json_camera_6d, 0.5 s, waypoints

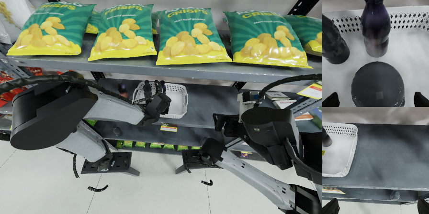R 256 36 397, 2 -34 94, 100 3 -1, 93. L -13 -26 612, 11 -36 93, 98 17 -5, 86. Camera 561, 2 -59 -81
{"right": {"position": [0.256, 0.036, 0.397], "rotation": [0.028, -0.939, -0.343, 0.999, 0.032, -0.006], "gripper": 0.093}, "left": {"position": [-0.013, -0.026, 0.612], "rotation": [0.136, -0.919, -0.370, 0.984, 0.168, -0.055], "gripper": 0.086}}

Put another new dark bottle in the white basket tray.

{"right": {"position": [0.282, 0.039, 0.460], "rotation": [0.254, -0.921, -0.295, 0.846, 0.359, -0.393], "gripper": 0.093}, "left": {"position": [-0.081, 0.012, 0.558], "rotation": [0.243, -0.950, -0.194, 0.959, 0.265, -0.098], "gripper": 0.086}}
